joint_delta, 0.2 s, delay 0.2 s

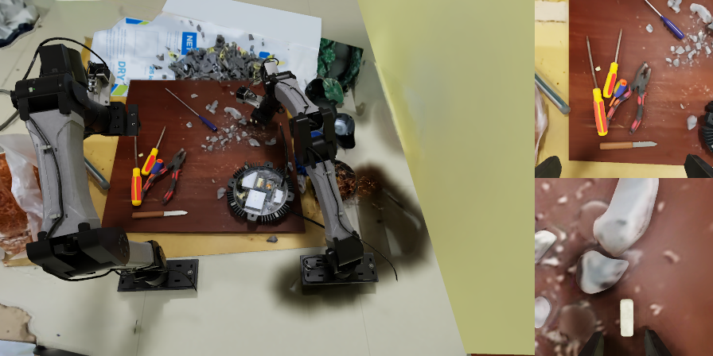R joints 17 152 137 -58 -17 -43, 533 -34 17, 17 36 -92, 88 -47 -2, 32. L joints 12 76 99 -84 7 10, 275 292 321, 48 0 -88, 1 -100 1, 92. Camera -190 -28 888, 49 -3 -87, -4 -100 2

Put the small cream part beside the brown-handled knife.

R504512510523497513495
